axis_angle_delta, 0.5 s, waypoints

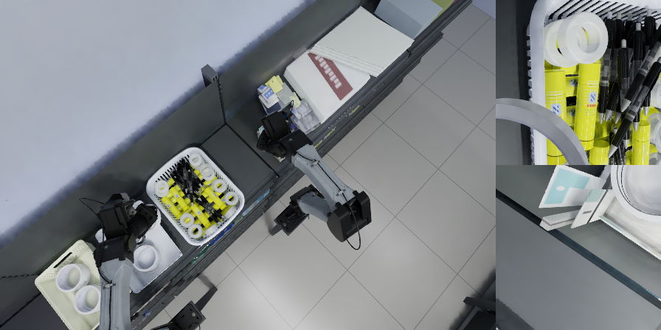R 249 -354 153, 42 -7 -90, -81 -47 -34, 36. L 333 85 166, 30 -49 -82, 1 -86 51, 9. Camera 23 -47 1083, 22 -21 -95, -68 -73 0

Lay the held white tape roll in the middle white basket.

right position: -2.3 -7.6 -4.2; rotation: -0.67 0.45 -0.59 30.4; gripper: 3.6
left position: 0.8 9.9 -3.9; rotation: 0.99 -0.14 -0.06 31.3; gripper: 0.0
